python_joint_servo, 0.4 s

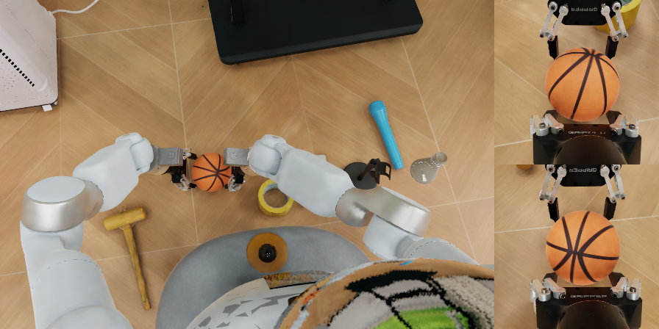R joints -35 87 -30 39 -14 -16 -32, 472 76 44, 19 40 -90, 98 -14 14, 82. L joints 16 -66 77 -36 -22 -16 33, 482 160 44, 7 -43 -90, -98 14 -14, 78. Camera 75 57 1244, 33 -4 -94, -12 -99 0
right.servo_j([-0.618, 1.524, -0.522, 0.689, -0.238, -0.287, -0.552])
right.gripper.move(0.082)
left.servo_j([0.275, -1.147, 1.340, -0.626, -0.390, -0.282, 0.567])
left.gripper.move(0.078)

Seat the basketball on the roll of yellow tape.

right.servo_j([-0.627, 1.481, -0.521, 0.796, -0.235, -0.344, -0.579])
right.gripper.move(0.081)
left.servo_j([0.243, -1.090, 1.340, -0.738, -0.388, -0.233, 0.565])
left.gripper.move(0.079)
